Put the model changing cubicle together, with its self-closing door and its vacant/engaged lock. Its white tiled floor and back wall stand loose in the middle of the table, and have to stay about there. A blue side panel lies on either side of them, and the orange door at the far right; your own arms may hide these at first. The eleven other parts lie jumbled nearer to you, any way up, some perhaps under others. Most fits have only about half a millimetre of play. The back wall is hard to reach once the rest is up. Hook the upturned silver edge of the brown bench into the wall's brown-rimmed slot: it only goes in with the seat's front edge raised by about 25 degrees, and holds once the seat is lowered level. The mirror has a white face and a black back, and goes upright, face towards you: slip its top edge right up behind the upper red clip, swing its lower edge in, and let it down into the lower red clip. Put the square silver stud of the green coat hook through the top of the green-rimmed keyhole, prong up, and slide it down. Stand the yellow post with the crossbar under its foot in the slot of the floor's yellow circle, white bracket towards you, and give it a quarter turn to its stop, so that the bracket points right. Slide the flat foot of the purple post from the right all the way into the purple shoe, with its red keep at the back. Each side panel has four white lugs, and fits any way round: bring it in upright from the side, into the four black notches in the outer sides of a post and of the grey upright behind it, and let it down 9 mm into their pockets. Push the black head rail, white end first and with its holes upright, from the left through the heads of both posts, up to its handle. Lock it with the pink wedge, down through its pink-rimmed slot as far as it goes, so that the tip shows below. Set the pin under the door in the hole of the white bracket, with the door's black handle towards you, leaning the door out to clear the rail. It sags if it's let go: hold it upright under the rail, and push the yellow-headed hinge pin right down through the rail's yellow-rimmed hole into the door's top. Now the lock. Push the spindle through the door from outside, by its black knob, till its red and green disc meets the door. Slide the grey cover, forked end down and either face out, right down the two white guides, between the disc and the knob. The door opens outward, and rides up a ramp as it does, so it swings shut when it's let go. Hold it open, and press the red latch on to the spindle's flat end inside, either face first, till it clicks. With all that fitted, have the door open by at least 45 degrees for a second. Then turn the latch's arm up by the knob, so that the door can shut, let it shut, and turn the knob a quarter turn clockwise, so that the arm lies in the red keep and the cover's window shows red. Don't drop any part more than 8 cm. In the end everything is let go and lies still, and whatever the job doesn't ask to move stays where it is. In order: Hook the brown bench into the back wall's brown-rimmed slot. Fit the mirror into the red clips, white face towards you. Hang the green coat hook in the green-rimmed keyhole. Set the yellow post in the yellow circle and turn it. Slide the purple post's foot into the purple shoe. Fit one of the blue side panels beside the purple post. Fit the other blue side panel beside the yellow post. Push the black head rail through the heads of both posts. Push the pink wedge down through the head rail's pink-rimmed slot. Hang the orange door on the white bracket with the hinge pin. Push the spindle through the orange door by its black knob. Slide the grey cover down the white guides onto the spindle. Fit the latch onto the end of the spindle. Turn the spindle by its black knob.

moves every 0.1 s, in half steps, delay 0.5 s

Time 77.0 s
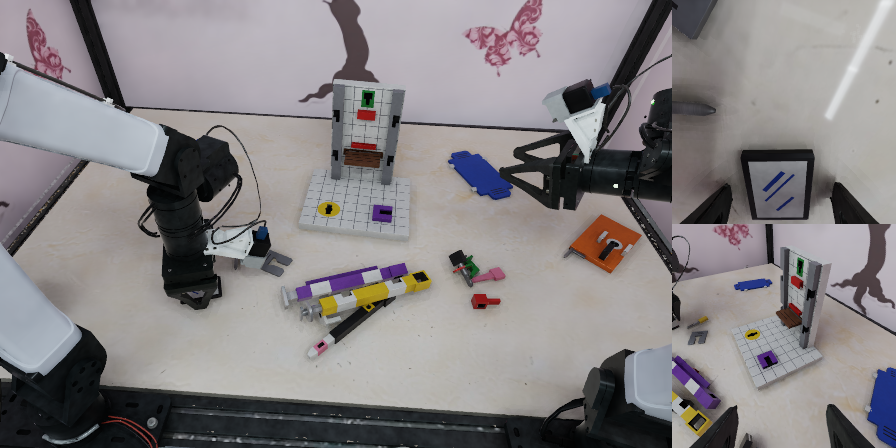C544 R564593377429532563566497575059 L454634352496600498521499402058

hold
hold
hold
hold
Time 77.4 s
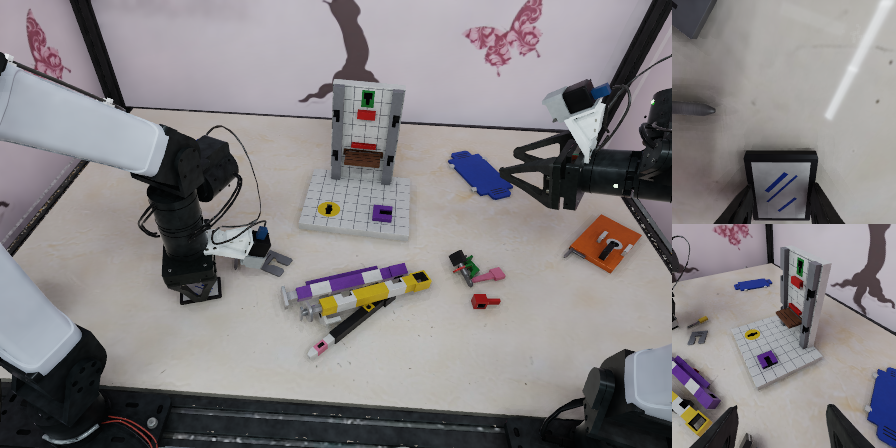C544 R564593377429532563566497575059 L454634352496600498521499402039

L498494494498500502490
L495486488496500502490
L493468488
L493448490496498502490
L506428522510494499490
L518416551522490498490
L542430599544480495490
L559448634560472491490
L580464658571466486490
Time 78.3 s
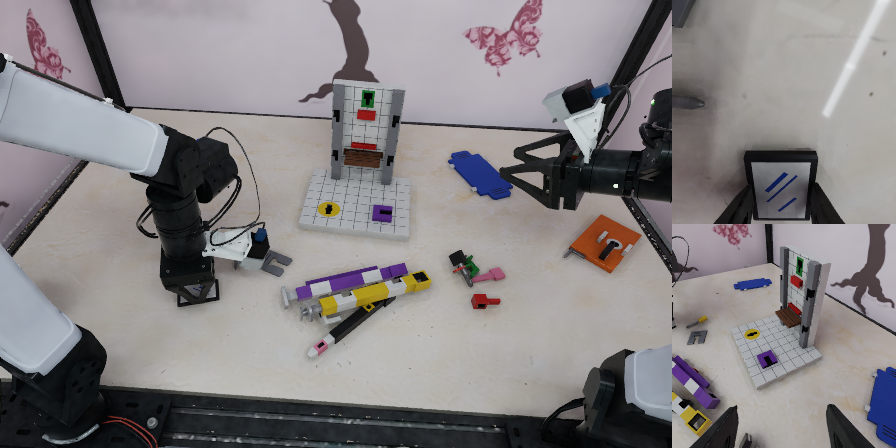C544 R564593378429532563566497575059 L453633351495600496521497402039

L594470677579460480490
L602464673580460474490
L605452666580460468490
L606438652577460460490
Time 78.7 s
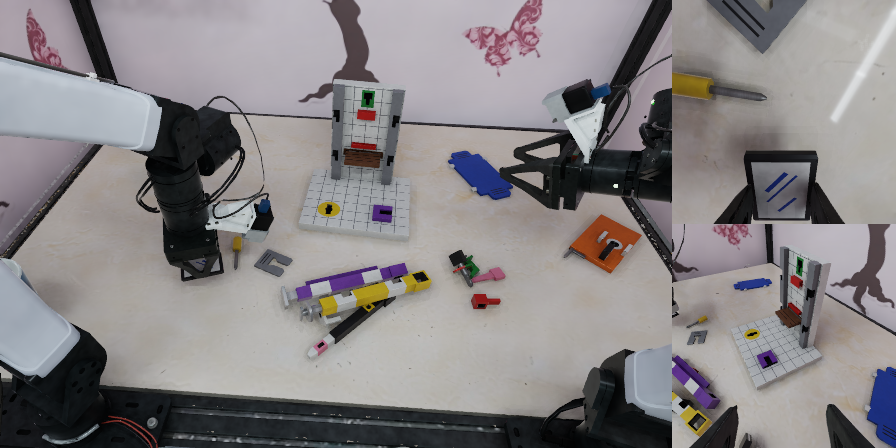C544 R564593378429532563566497575059 L456624358495600507526508404039

L605428642575460456490
L606420630574460448490
L610410624574460444490
L613402614573460434490
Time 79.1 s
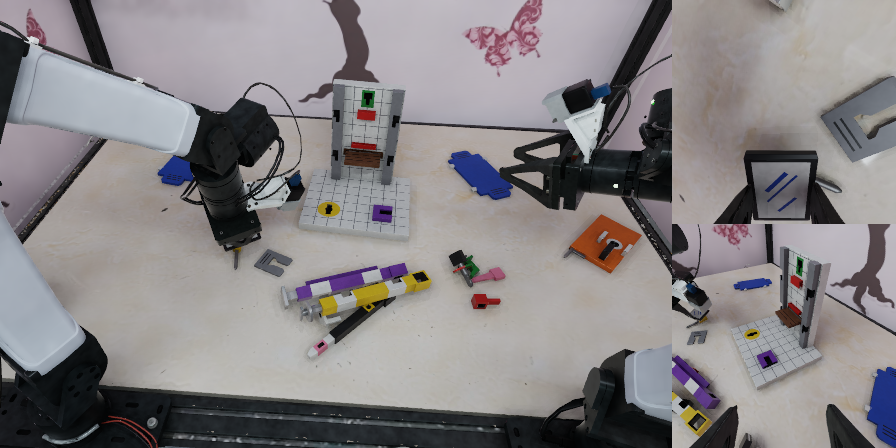C544 R564593378429532563566497575059 L468626376497594534540532414039

L614392605575458428490
L611384590574458420490
L608380578572458414490
L601380562567462411490
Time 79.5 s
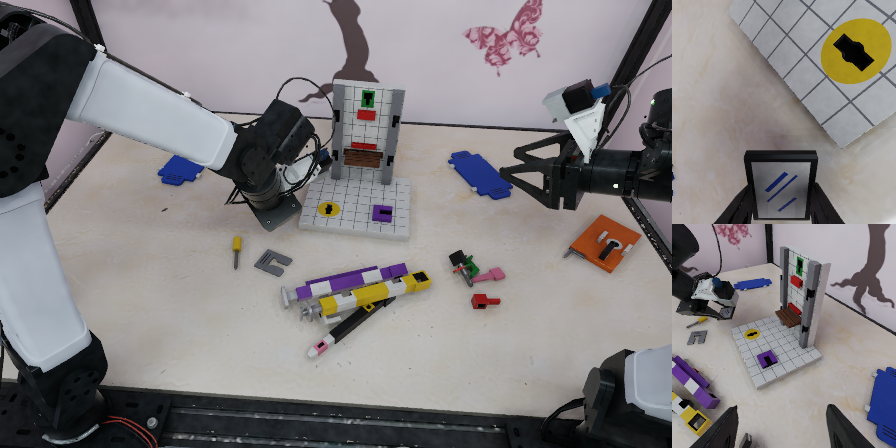C544 R564593378429532563566497575059 L481624391502581558558546433039

L594380551563464407490
L581390536556470415490
L570400527548476422490
L552416524537482439490
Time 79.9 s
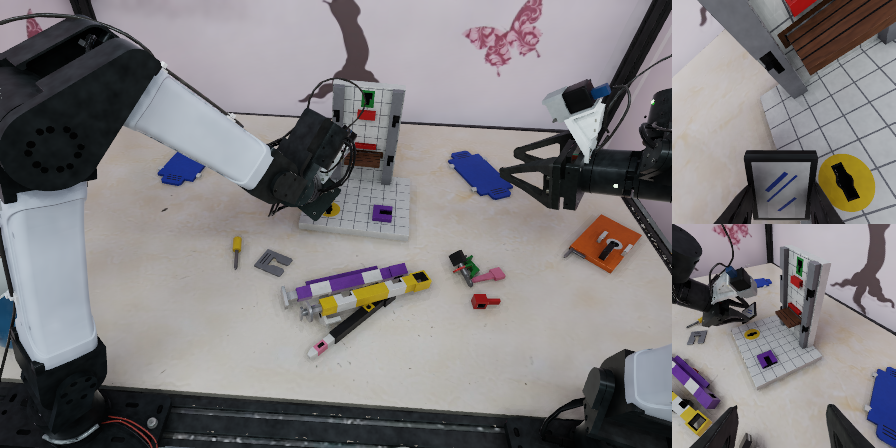C544 R564593378429532563566497575059 L497620401509562578579544457039

L540430525530488452490
L529442532523492466490
L521452535518494477490
L517456537515496481490
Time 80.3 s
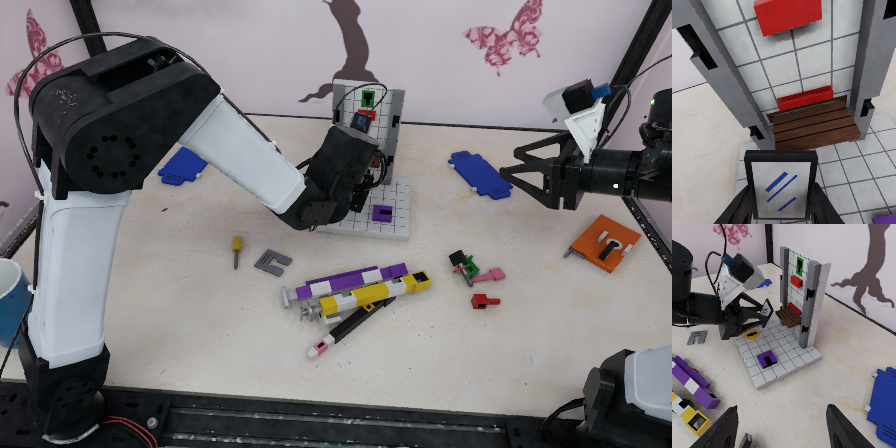C544 R564593378429532563566497575059 L510614404514540591594523476039

L511458539515496483490
L509458537515496485490
L509458533513496485490
L512458525513498485490
